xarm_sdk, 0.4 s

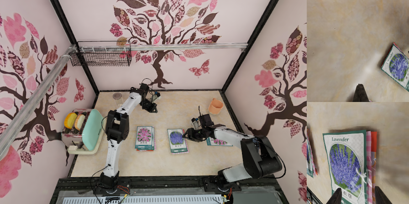R 268 -149 45, 19 59 -79, 0 -80 -60, 48. L 437 51 110, 2 -59 -81, -70 -59 41, 0. Camera -129 73 881, 65 -1 -76, -2 -100 -1
right.set_servo_cartesian([267.5, -149.3, 44.5, -142.8, -8.8, -6.5])
right.set_gripper_position(435)
left.set_servo_cartesian([437.3, 51.1, 109.9, 153.0, -25.0, -37.8])
left.set_gripper_position(0)

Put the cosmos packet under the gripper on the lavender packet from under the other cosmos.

right.set_servo_cartesian([271.4, -175.0, 79.5, -149.4, -10.0, -6.5])
right.set_gripper_position(495)
left.set_servo_cartesian([437.3, 50.8, 110.2, 153.0, -25.0, -37.8])
left.set_gripper_position(3)
